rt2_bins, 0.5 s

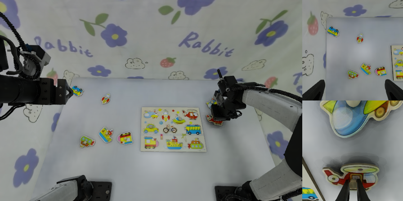R 320 -264 25, -3 0 -100, 1 -100 0, 12. L 277 353 311, 50 0 -87, 0 -100 0, 94. Camera 56 50 678, 48 1 -88, 3 -100 0

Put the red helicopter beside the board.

0 128 128 128 128 128 128 255 128 128 128 128 128 128 0
